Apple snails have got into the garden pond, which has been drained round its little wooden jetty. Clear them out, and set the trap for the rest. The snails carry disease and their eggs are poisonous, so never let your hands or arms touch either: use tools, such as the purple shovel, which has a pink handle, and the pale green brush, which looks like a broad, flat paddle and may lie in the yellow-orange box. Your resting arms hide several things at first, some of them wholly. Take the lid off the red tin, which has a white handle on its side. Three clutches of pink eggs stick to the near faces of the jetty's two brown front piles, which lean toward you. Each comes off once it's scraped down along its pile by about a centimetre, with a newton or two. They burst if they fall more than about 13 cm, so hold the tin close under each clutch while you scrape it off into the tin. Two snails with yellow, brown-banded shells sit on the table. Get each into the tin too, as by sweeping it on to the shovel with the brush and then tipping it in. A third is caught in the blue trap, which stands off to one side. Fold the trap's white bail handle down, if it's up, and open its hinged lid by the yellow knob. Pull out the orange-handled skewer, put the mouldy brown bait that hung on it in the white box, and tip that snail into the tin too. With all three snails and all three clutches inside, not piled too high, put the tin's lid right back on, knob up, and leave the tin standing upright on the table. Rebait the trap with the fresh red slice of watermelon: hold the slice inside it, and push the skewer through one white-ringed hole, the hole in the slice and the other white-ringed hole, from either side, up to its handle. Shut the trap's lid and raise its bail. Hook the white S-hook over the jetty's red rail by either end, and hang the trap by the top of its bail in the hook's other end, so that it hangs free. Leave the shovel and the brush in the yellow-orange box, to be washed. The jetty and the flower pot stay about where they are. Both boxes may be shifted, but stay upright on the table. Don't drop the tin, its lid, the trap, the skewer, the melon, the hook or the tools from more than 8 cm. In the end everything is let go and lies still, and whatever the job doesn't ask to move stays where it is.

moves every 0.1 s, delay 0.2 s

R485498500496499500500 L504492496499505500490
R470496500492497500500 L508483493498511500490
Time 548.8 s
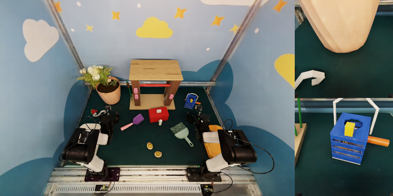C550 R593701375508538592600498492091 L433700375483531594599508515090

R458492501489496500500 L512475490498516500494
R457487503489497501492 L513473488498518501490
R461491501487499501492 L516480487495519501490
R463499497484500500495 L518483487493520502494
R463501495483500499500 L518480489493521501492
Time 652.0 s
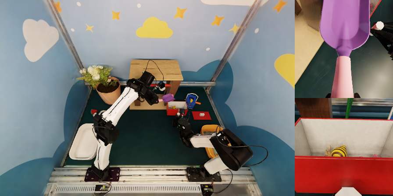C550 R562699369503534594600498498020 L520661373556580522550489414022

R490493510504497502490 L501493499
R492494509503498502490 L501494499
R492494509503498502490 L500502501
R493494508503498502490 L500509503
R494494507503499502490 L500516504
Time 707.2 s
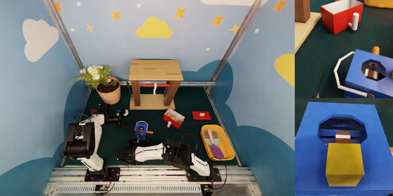C550 R491715328515550585599496484090 L478689353592533519520498402048

R529464491506480505486 L509477492505472499500
R519460494506476511489 L508476496507469498500
R497460500507481515494 L502479508508474498500
R492464501507480515488 L500481510508472497500
R495467499506478514488 L500481508508470497500
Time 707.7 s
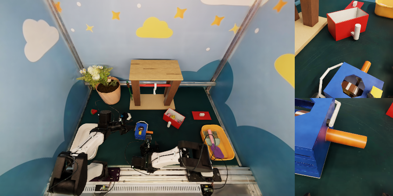C550 R512715321502552585599488505074 L483685343586534538541498409048

R499469499506482512493 L500483505508475497500
R501465499507481512488 L498478505510473496500
R499463500507479514488 L495479507509468495500
R501466501507484513494 L496481505508473496500
R502465502506482513500 L494479504509470494500
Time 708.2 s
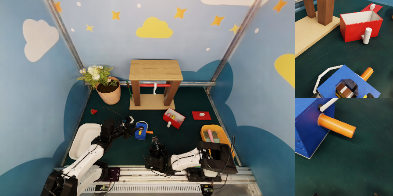C550 R521716317479555581595491531052 L487685339576534556560500420048

R501465503506480514500 L490481505508465494500
R506467506506476512500 L493488496507463494500
R501467509506474512500 L490490496508460492500
R485465515507472512500 L483502502507456492500
R476465518508471512500 L480510504508455490500
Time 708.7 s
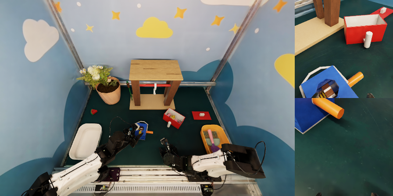C550 R533716316460558571585495553052 L494685330563531571574504432048

R472464516509475511500 L478504509509460488500
R470463516510476511500 L479498509511463484500
R470464518511476511500 L484493506513465480500
R471464523511477511500 L490500499512468480500
R473460523513483511500 L490493501510474481500
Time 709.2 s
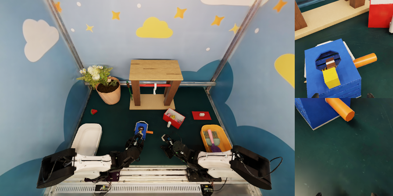C550 R532717319442561553568501573052 L492700327535533588590513459048

R468454527515480513500 L492476506510479478500
R468455533515476513500 L495467509510484478500
R474458532515481511500 L496471507508488483500
R475458531516480511500 L496476505507491487500
R475460525516479510500 L497478504506492489500
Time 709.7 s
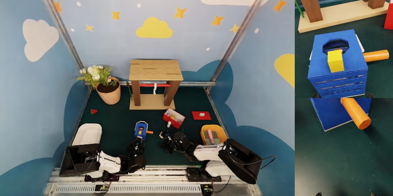C550 R529717326431561538553507584052 L491703325523527593596509474048

R478465527515479509500 L497480504506493490500
R484467525514485507500 L497485503505495493500
R485469521514487507500 L497490502503496496500
R487471520514488506500 L497495501
R488473523513489506500 L498499500
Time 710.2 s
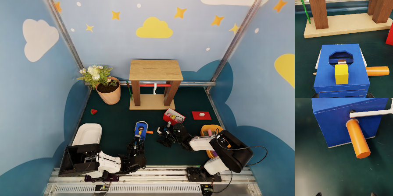C550 R524714329421557524534509594052 L490698327519520596598500481048

R489473525513490505500 L499502499
R489472525514489505500 L499504499500501503500
R489473524513490505500 L500504499500501503500
R492474521513493505500 L500503500
R493476518513495505500 L500503500
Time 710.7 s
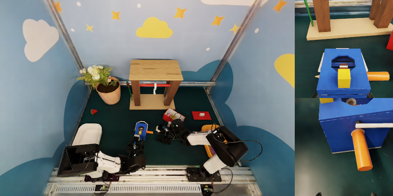C550 R522713333418555514522509597052 L490697327518519597598499482048

R494476516513497504500 L500503500
R494476518513498504500 L500503500
R495475520513499504500 L500502500
R494474521513500505500
R495476519512500505500
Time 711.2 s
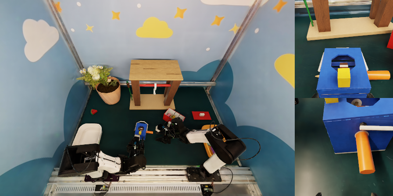C550 R522713332417555510518509598052 L490698327518519597598501482048

R496482512509500504500
R497486508507500503500 L499502500
R498489505505500502500 L499502499
R499493503503500501500
R500498502
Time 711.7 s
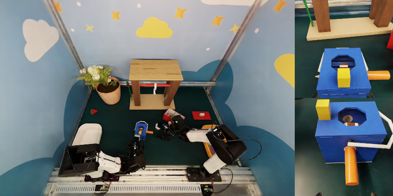C550 R520708337415550515518501598052 L490698327518519597598501481048

R500501500
hold
hold
hold
hold
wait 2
